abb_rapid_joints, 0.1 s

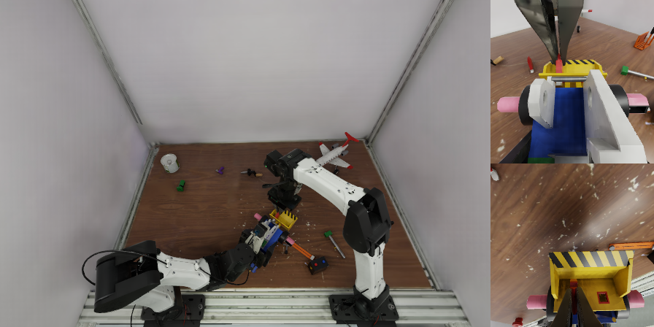R joints 36 116 104 -80 -9 77, 286 -59 121, -14 11 -98, -66 -75 1, 7. L joints -70 81 20 37 -25 -10, 196 -3 98, 69 -62 -38, -67 -74 0, 72. Camera -110 37 879, 64 3 -77, 1 -100 -4
T_ROB_R: MoveAbsJ [35.8,115.6,104.2,-80.3,-9.3,77.1], vmax, fine, tool0;
T_ROB_R: g_MoveTo 7.5;
T_ROB_L: MoveAbsJ [-69.7,81.1,20.1,37.0,-25.3,-10.4], vmax, fine, tool0;
T_ROB_L: g_MoveTo 72.1;

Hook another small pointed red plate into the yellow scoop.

T_ROB_R: MoveAbsJ [35.1,115.9,104.5,-80.7,-10.8,76.4], vmax, fine, tool0;
T_ROB_R: g_MoveTo 0.2;
T_ROB_L: MoveAbsJ [-69.7,81.1,20.1,37.2,-25.3,-10.4], vmax, fine, tool0;
T_ROB_L: g_MoveTo 61.8;
